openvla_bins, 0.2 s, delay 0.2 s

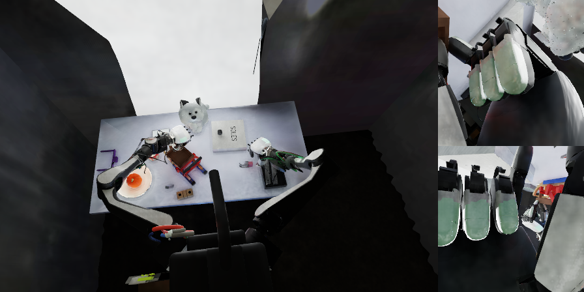R 195 76 1355, -50 63 60, 46 78 -43, 40, tips 29 100 70, 35 37 77, 15 70 -3, 30 67 -19, 44 66 -31. L -197 2 1359, 5 45 89, 71 -65 28, 2, tips 9 -87 82, 7 -58 85, 16 -80 19, 36 -79 13, 54 -79 7. Camera 1281, -1 -48 -88

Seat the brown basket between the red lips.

129 128 128 128 128 128 102 128 128 128 128 128 128 128 128 128 128 128 128 128 128 128 132 134 130 128 128 128 0 128 128 128 128 128 128 128 128 128 128 128 128 128 128 128
